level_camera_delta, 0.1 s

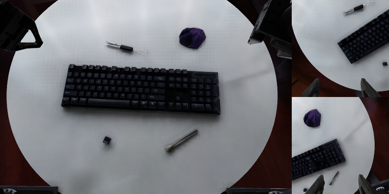R 225 315 232, 5 96 29, 90 8 -43, 55. L -234 319 261, 12 95 28, 81 7 -59, 65. Camera 549, 0 93 38, 100 0 0

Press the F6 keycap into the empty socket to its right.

R479521503497519501492 L527520510498517506493
